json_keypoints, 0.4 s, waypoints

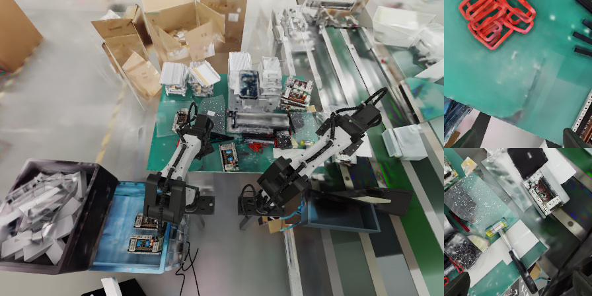R 215 -410 240, 41 -38 -83, -68 -74 0, 94. L 205 130 85, 19 7 -98, 48 -88 3, 76. Camera -185 36 905, 46 -1 -89, 2 -100 2
{"right": {"points": [165.5, -364.3, 339.3, 253.1, -367.6, 239.5, 176.1, -451.5, 239.7]}, "left": {"points": [181.8, 121.5, 202.2, 228.1, 87.2, 86.5, 182.1, 171.9, 83.1]}}

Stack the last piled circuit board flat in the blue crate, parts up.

{"right": {"points": [165.8, -364.5, 339.4, 253.4, -367.7, 239.6, 176.4, -451.7, 239.7]}, "left": {"points": [206.4, -22.7, 198.3, 240.6, -68.1, 81.1, 222.1, 31.5, 80.9]}}
